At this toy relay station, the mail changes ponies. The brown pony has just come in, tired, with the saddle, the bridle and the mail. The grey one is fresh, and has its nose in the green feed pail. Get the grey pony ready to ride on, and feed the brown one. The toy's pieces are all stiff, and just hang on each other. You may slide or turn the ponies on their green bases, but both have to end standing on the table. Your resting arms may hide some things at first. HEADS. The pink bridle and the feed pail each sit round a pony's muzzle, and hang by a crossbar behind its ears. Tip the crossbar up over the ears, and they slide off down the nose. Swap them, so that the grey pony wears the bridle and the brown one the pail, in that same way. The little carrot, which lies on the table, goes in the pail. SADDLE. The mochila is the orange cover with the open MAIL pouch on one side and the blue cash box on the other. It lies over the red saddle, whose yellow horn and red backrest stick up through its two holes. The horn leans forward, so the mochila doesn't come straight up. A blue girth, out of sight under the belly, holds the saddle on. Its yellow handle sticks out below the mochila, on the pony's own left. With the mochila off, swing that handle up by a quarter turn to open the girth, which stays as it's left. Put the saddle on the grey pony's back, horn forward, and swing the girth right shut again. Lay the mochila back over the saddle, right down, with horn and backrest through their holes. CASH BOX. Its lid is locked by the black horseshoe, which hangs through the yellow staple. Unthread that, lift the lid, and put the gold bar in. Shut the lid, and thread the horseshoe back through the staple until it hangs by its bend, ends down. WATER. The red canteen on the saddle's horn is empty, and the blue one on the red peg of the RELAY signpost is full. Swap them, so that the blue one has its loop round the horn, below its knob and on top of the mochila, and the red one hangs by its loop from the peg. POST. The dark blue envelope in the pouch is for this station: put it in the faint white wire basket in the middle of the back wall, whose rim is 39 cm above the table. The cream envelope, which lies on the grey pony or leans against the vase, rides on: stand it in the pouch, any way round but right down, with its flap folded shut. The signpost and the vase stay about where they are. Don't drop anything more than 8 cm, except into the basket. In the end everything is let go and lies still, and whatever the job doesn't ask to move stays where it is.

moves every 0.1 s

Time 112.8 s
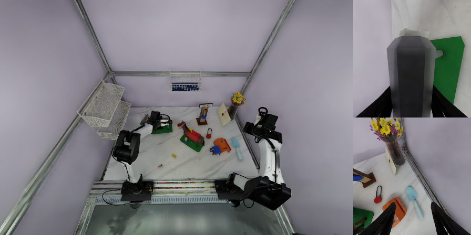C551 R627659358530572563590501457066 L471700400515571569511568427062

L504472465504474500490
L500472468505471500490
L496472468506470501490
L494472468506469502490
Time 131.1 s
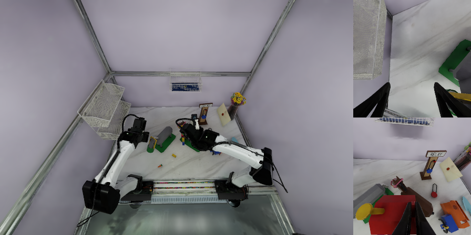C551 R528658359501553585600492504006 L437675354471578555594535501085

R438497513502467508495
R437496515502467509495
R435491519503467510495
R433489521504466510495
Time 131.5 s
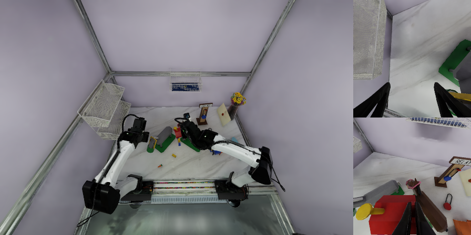C551 R516660363478555581595494530006 L437675354471578555594535501085

R432489523503465510495
R431482525504464510495
R444475519505472512495
R448473518505474512495
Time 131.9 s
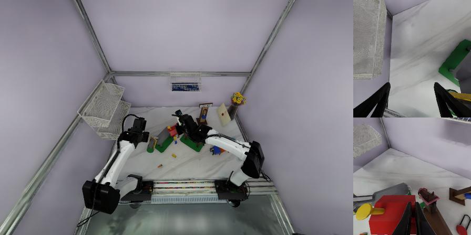C551 R504662370458557571585496553006 L437675354471578555594535501085

R452476516504475511495
R453477520504476510495
R462480515504481509495
R467484511504483508495
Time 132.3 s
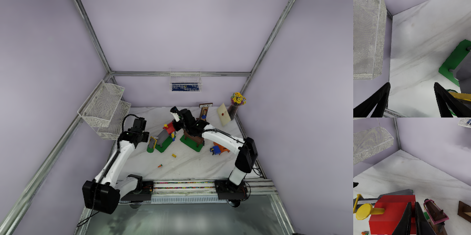C551 R496661375447556563575498566006 L437675354471578555594535501085

R469484509504484509495
R470484511504486509495
R473485512504487509495
R474484511504488509495
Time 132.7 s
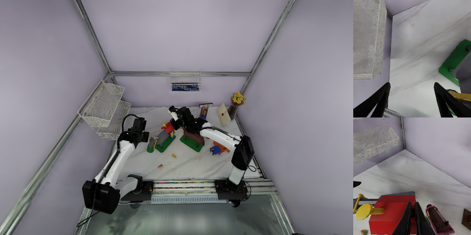C551 R493662377442557558570498572006 L437675354471578555594535501085

R475483510504489509495
R475482511504489509495
R476484510504489509495
R479485509504491508495
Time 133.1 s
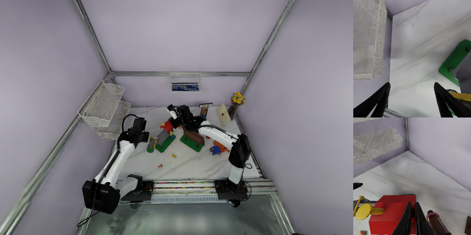C551 R490662379438556555566499575006 L437675354471578555594535501085

R481486506503492508495
R482485505503493508495
R483484504503494508495
R485484504503495508495
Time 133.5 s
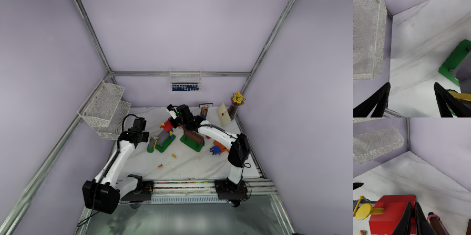C551 R489662379436556554564499577006 L437675354471578555594535501085

R485485504503495508495
R487486504503496507495
R490488504503497506495
R493491503503498504495
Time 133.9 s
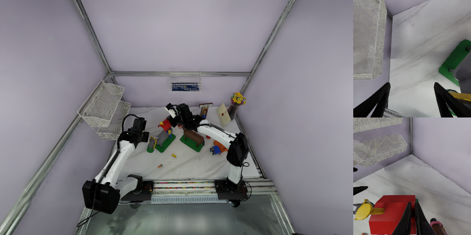C551 R486659380432552552561501579006 L437675354471578555594535501085

R497494502502499502495
R499497501
hold
hold
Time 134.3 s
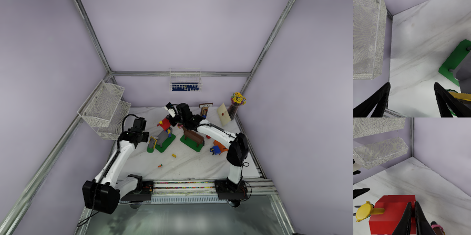C551 R485658380430549552560501580006 L437675354471578555594535501085

R501502500
R501502500
R501502500
R501502500
R501502500
R501502500
R501502500
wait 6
R498510499
R496518498
R496523498
R495527498500501500495
R495524498
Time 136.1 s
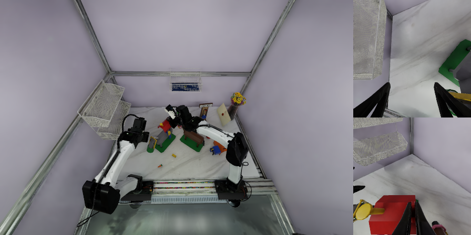C551 R486664380432552552561501579006 L437675354471578555594535501085

R495520498
R494517496502500503495
R493516495502500503495
R492517495501499503495
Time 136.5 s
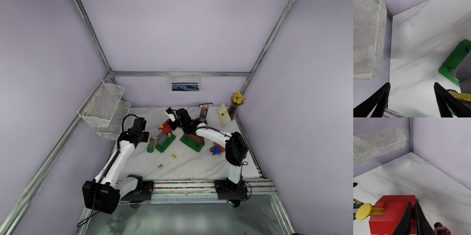C551 R486670380432551553562500579006 L437675354471578555594535501085

R492517494
R493521493
R493524492
R493523492
